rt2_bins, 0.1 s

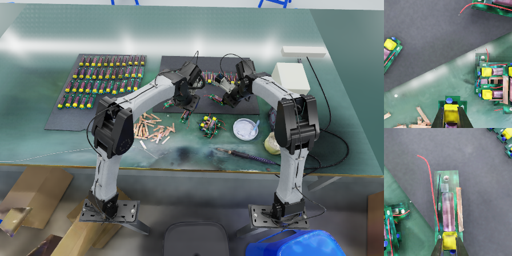R 478 -129 74, 30 40 -86, 81 -59 0, 14. L 412 30 113, 30 -19 -93, -43 -90 4, 14. Camera -131 3 836, 52 2 -86, 3 -100 0

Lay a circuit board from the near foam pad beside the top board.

0 124 120 129 128 129 127 236 128 120 128 127 128 127 237
